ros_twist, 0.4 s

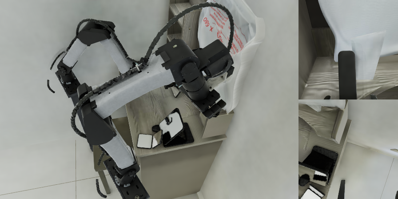R 278 -357 310, 47 -2 -88, -1 -100 1, 93. L 448 -55 107, 93 -34 -12, -34 -94 -2, 38. Camera -105 -642 832, 36 56 -75, 84 -54 0

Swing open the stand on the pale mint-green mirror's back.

right_twist: {linear: {x: -0.013, y: 0.133, z: -0.060}, angular: {x: -0.22, y: -0.17, z: 0.29}}
right_gripper: {position: 0.093}
left_twist: {linear: {x: -0.074, y: 0.067, z: 0.048}, angular: {x: -0.09, y: 0.18, z: 0.03}}
left_gripper: {position: 0.038}
